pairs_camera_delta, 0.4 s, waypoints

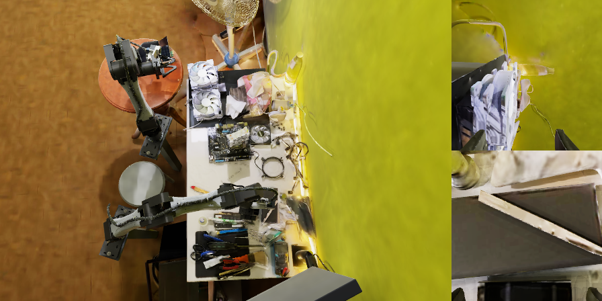R 132 230 1217, 54 33 77, -16 95 -29, 91. L -238 -391 1323, 97 -22 14, 6 -31 -95, 53. Camera 1255, 0 -29 -96

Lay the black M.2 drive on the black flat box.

R: position x=-4 y=+3 z=+12 rotation rx=+0.0 ry=-0.7 rz=+0.8 grip=+1 | L: rotation rx=-0.1 ry=+0.0 rz=+0.1 grip=+1
